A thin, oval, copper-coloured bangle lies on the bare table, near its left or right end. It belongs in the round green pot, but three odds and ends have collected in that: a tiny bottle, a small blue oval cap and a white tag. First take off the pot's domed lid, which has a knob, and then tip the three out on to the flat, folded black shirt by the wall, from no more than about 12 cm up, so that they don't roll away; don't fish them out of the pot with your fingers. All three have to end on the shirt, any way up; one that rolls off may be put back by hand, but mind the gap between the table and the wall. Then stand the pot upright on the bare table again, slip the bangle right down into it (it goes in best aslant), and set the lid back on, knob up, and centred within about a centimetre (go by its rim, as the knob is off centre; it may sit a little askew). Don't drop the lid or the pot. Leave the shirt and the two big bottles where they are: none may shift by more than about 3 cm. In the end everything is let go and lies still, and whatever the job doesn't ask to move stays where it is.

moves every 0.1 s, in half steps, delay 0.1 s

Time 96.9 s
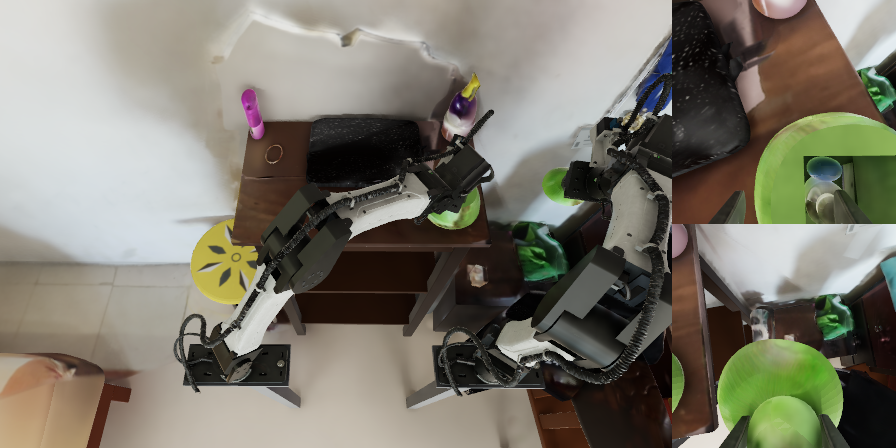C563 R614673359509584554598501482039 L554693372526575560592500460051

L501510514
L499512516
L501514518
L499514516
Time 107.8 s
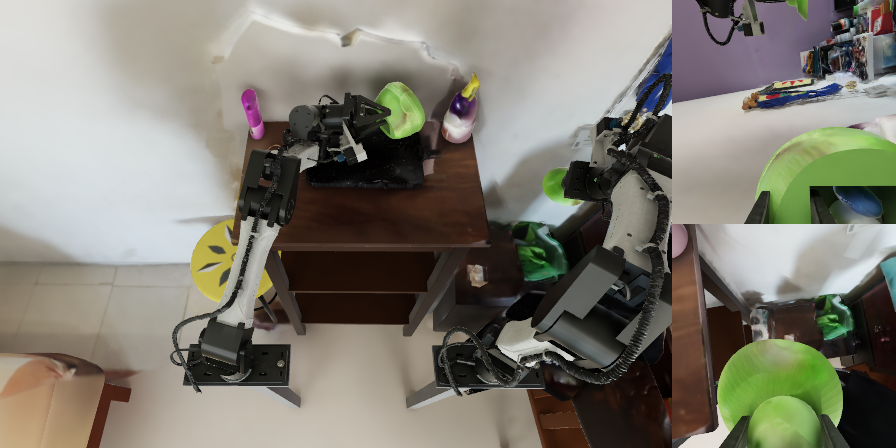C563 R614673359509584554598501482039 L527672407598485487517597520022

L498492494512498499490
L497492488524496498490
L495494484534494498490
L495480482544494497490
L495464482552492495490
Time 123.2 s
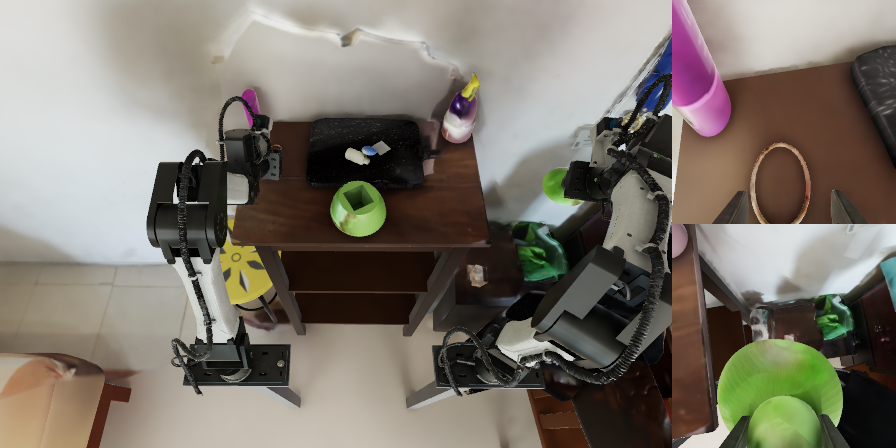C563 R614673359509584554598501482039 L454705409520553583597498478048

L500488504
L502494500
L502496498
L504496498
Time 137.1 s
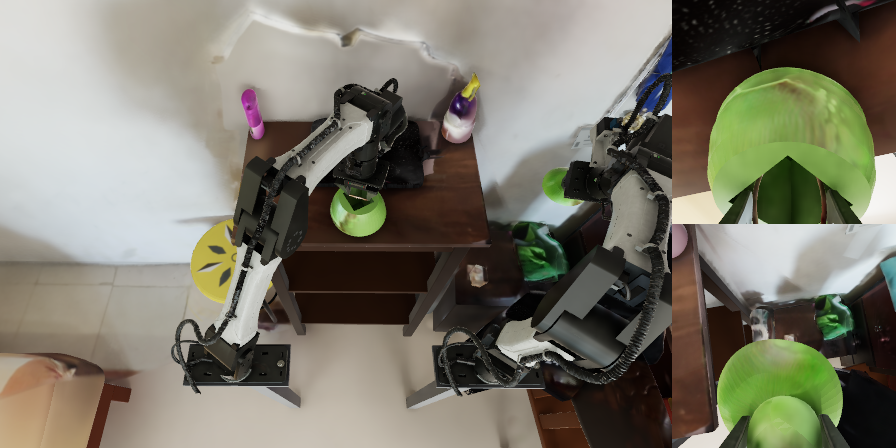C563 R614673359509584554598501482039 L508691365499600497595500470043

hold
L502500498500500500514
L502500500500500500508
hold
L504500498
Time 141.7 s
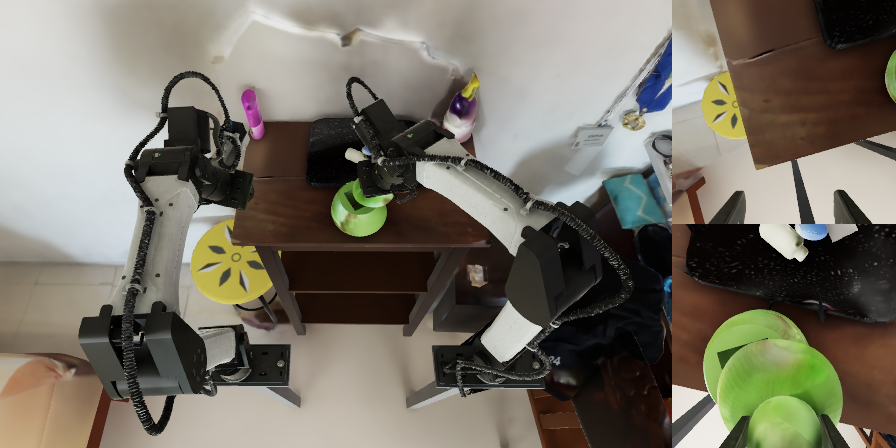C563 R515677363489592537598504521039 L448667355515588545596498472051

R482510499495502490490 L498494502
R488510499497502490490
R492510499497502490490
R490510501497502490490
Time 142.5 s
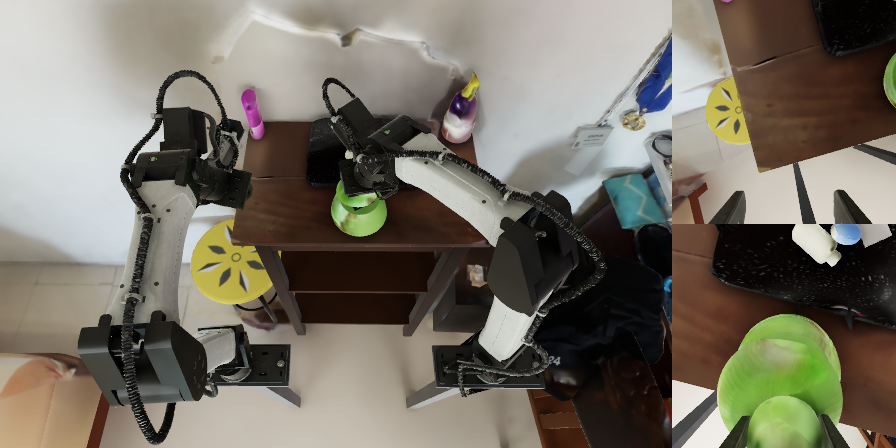C563 R508678363488593535597504523039 L448666355515587547596499471051

R506510500499504490490
R506510500499504490490
R508510501499504490490
R508510501499504490490
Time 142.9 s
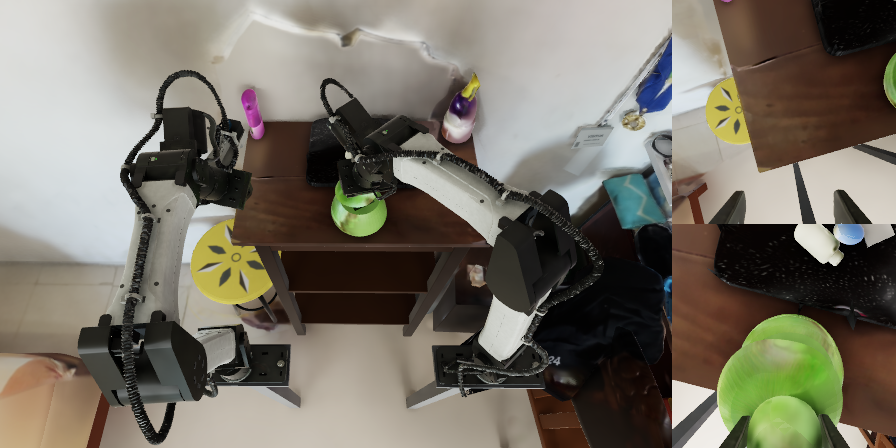C563 R508678363488593535597504522039 L448666355515587547596499471051

R506508500499502492490
R506506500498502494490
R504502500
hold
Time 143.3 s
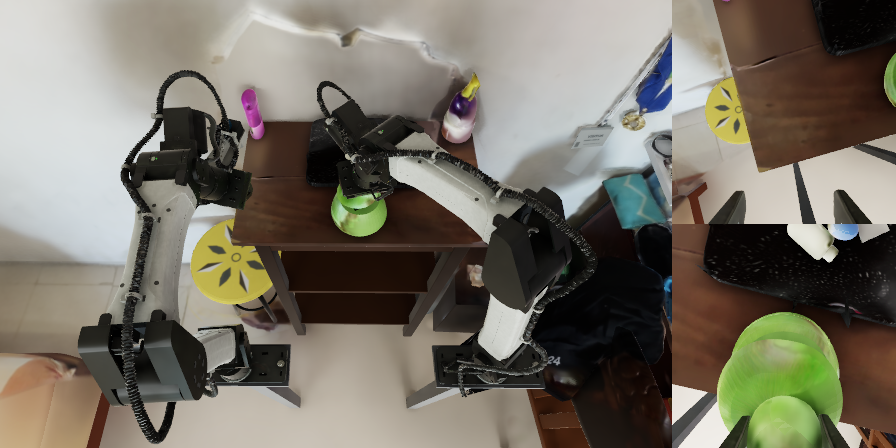C563 R509679363492593535598500521039 L448667355515587547596499471051

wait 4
R500512498
R502522498
R504530496
R504532496
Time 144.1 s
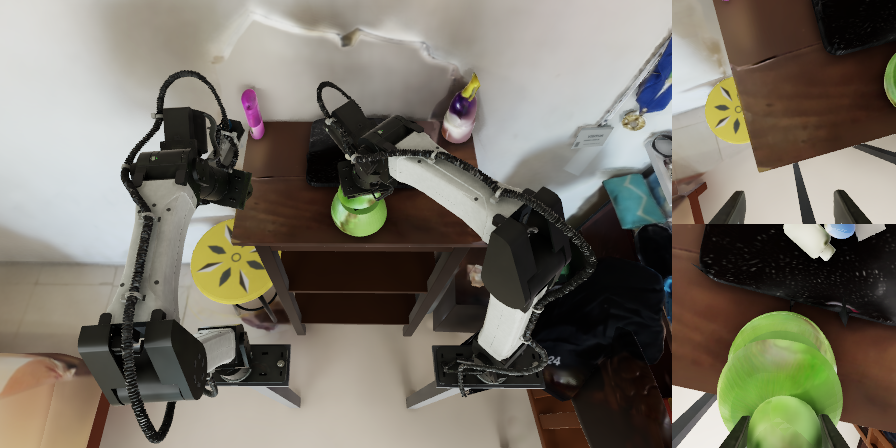C563 R510680362494594534598499521039 L448667355515587547596499471051

R502528500
R498520506506500504490
R495520508506500504490
R495518510506500504490
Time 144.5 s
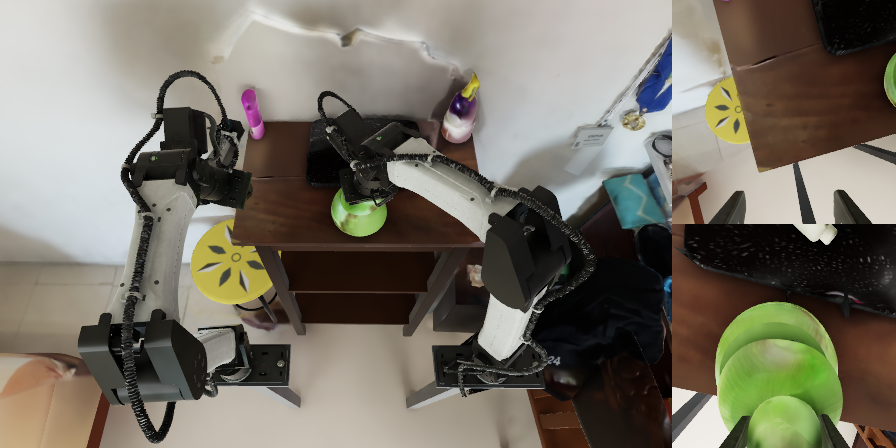C563 R511684361495594532598498521039 L448667355515587547596499471051

R493518512506500504490
R493516510506500504490
R495516508
R498514506
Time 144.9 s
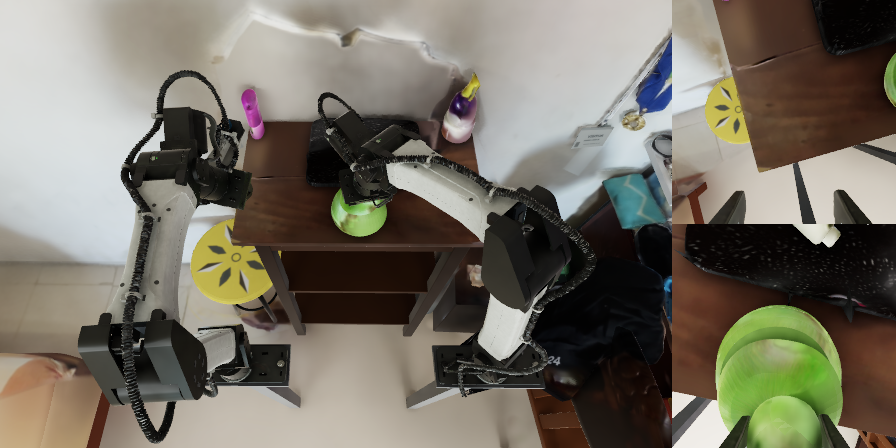C563 R510685362494594534598499521039 L448667355515587547596499471051

R498512506
R500512504
R498512504
R500512502
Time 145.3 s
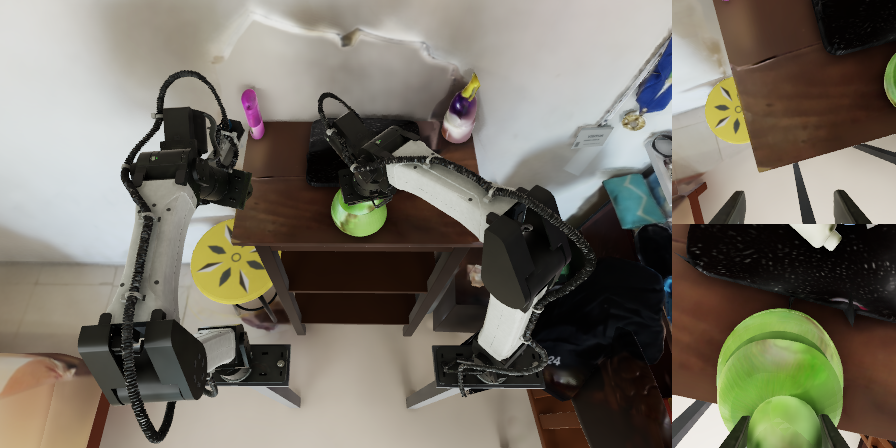C563 R509686363493593536598499521039 L448667355515587547596499471051

R502508496
R502508496
R502508496
R502508496
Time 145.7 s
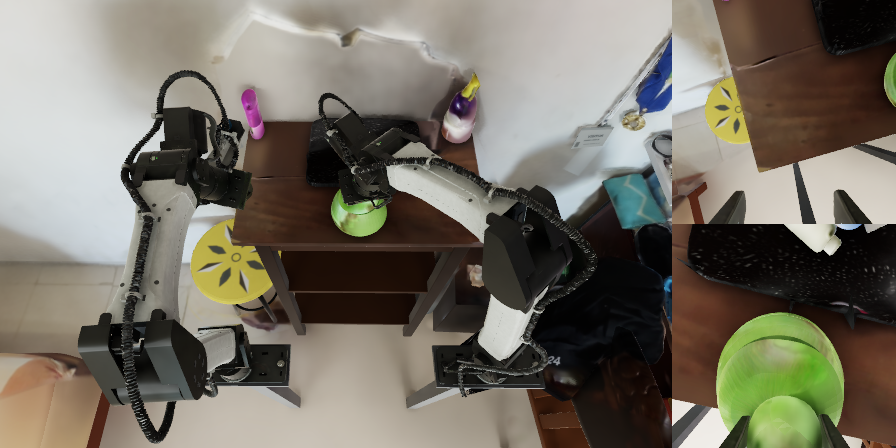C563 R509686363493593536598500521039 L448667355515587547596499471051

R502508496
R502508496
R502508496
R502508496
R502508496
R502508496
R502508496498498500536
R502508496496498500536
R502508496496498500531
hold
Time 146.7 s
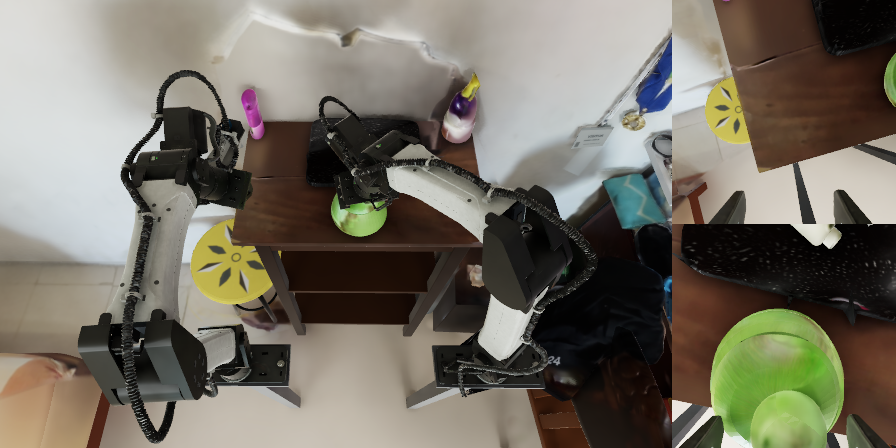C563 R510687363494593535598499521073 L448667355515587547596499471051

R496496500
R494496500
R494496500
R496472500
R496450500
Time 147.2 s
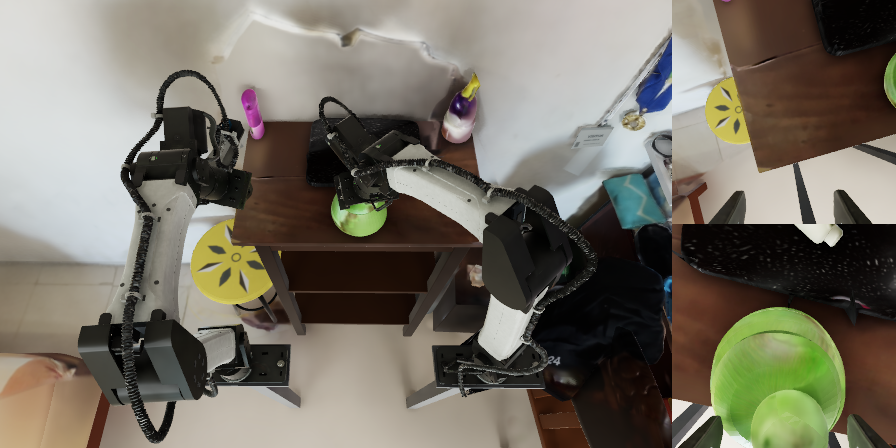C563 R510687362493594535598500521073 L448666355515587547596499471051

R499422490
R506410474
R517406455
R522398439494500496500
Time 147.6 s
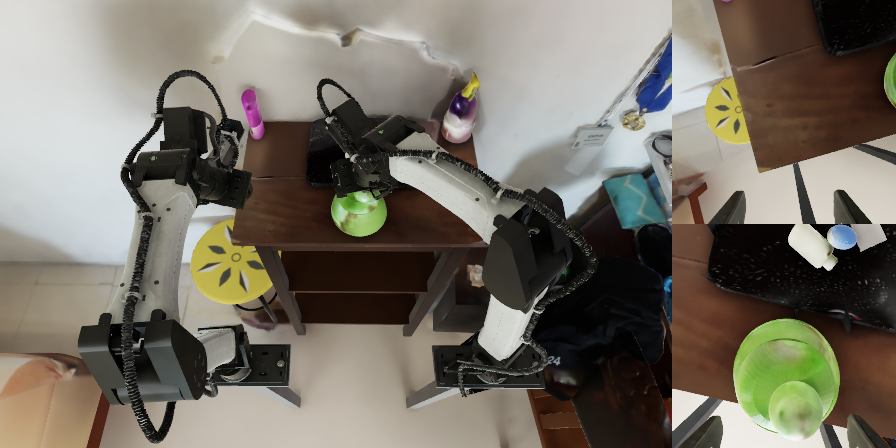C563 R508676363491593536598501522073 L448666355515587547596499471051

R521420447
R523440459
R524462469
R520470477
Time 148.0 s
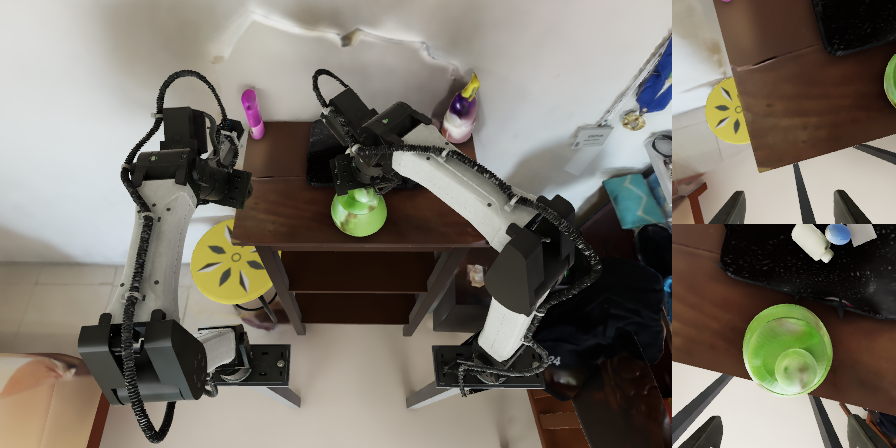C563 R509669359492594534597500523073 L448666355515587547596499471051

R515470483
R513468485504504502500
R509468489504504502500
R507476492
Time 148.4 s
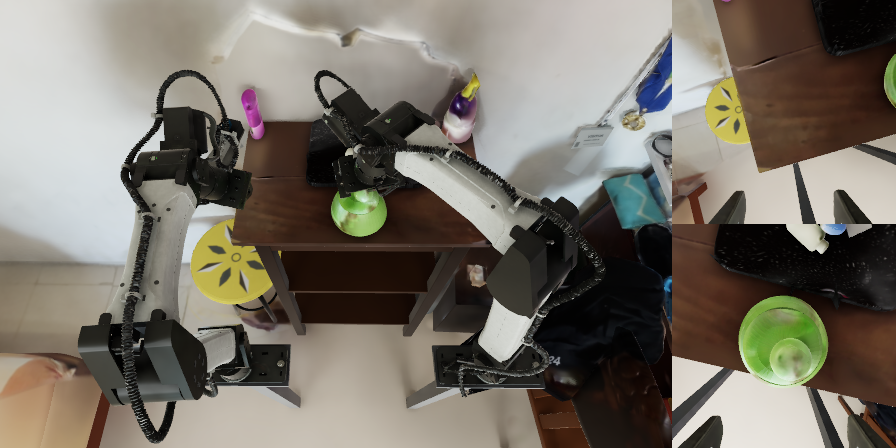C563 R510667357493594533598500522073 L448666355515587547596499471051

R502488498
R504500502
R502504504
R502504504
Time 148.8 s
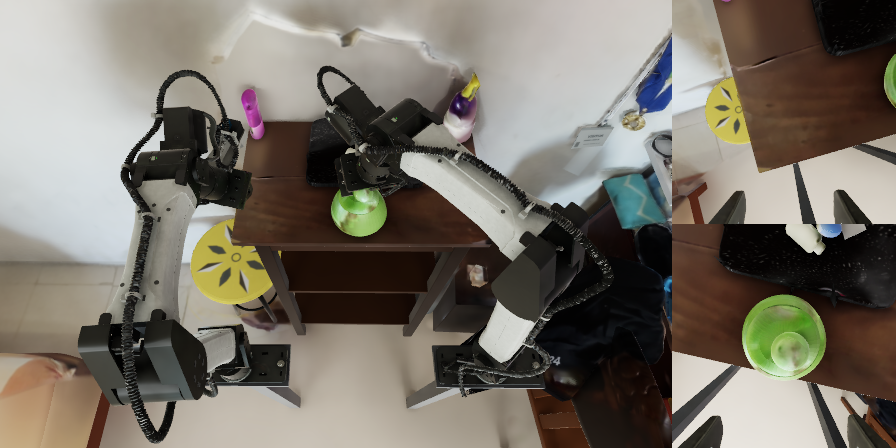C563 R511665356492594534598501521073 L448666355515587547596499471051

R502504504
R500504504
R500504504
R500504504
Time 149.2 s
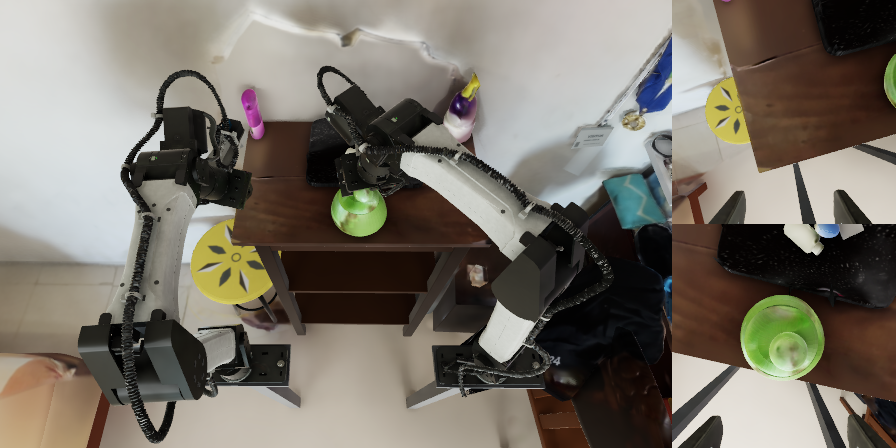C563 R511665356493594534598500521073 L448666355515587547596499471051

R498504502
R498504502
R498504502
R498504502
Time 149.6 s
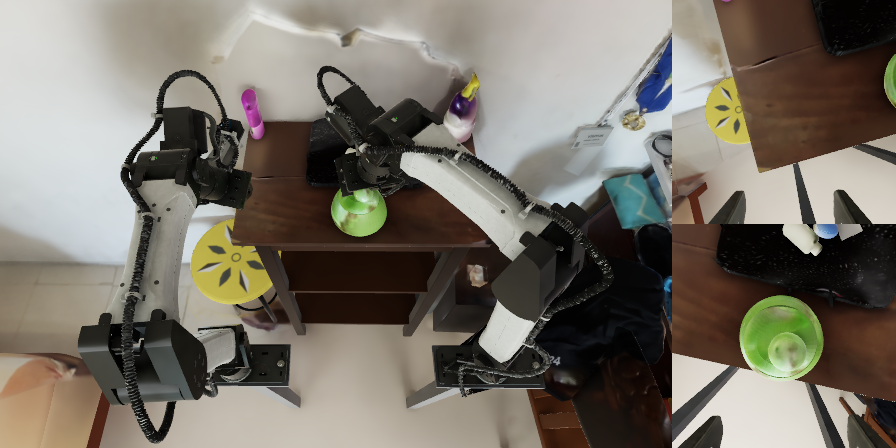C563 R511665356493594535598500521073 L448666355515587547596499471051

R498504502
R498504502
R498504502
R498504502
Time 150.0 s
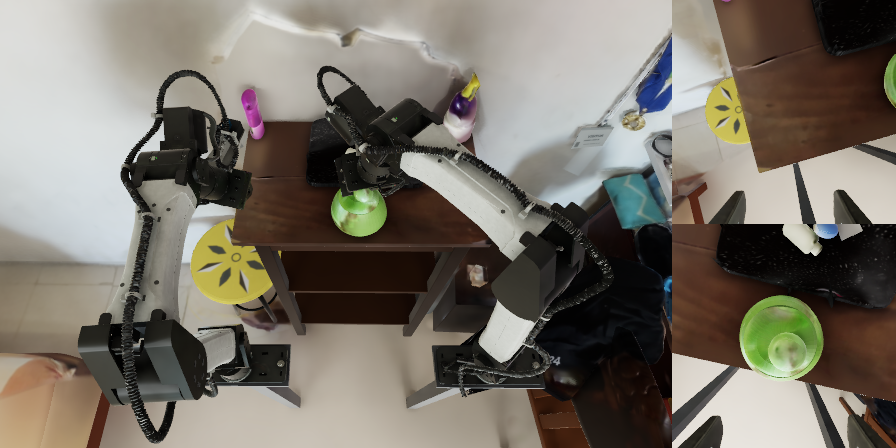C563 R511665356493594535598500521073 L448666355515587547596499471051

R498504502
R498504502
R498504502
R498504502
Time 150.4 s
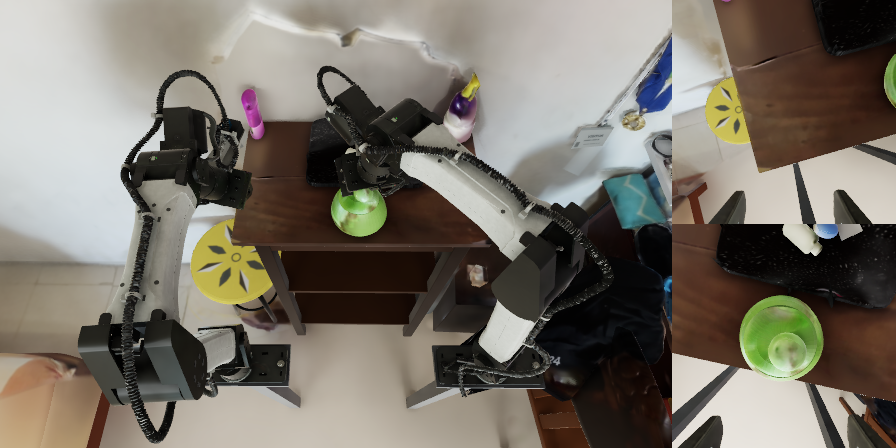C563 R511665356493594535598500521073 L448666355515587547596499471051

R498504502
done
